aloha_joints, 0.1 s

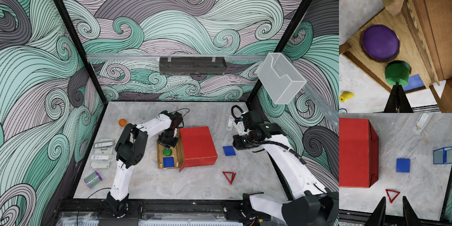R joints 8 71 67 -67 0 -1, 260 -269 201, 34 4 -94, 13 -99 0, 27. L joints -36 122 96 -72 -1 -12, 305 85 65, -10 8 -99, -41 -91 -3, 5. Camera -122 68 884, 65 1 -76, 1 -100 0
[-0.630, 2.125, 1.679, -1.252, -0.013, -0.209, 0.06, 0.133, 1.239, 1.176, -1.171, 0.006, -0.011, 0.29]

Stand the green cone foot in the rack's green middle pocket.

[-0.629, 2.133, 1.668, -1.231, -0.001, -0.206, 0.00, 0.133, 1.239, 1.176, -1.171, 0.006, -0.011, 0.30]
